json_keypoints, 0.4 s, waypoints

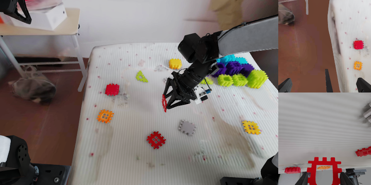R 262 -74 62, -14 50 -86, -98 -17 6, 47. L 276 350 321, 47 -2 -88, -3 -100 1, 95. Camera -99 22 501, 67 1 -75, 5 -100 3
{"right": {"points": [278.3, -134.3, 164.8, 295.1, -68.6, 60.2, 228.9, -80.1, 64.1]}, "left": {"points": [219.7, 352.6, 427.1, 274.4, 292.6, 321.8, 277.6, 407.1, 320.6]}}

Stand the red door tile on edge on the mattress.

{"right": {"points": [278.8, -131.5, 161.4, 278.7, -65.1, 60.8, 255.3, -68.9, 61.1]}, "left": {"points": [219.6, 352.6, 427.2, 274.4, 292.6, 321.9, 277.6, 407.1, 320.7]}}
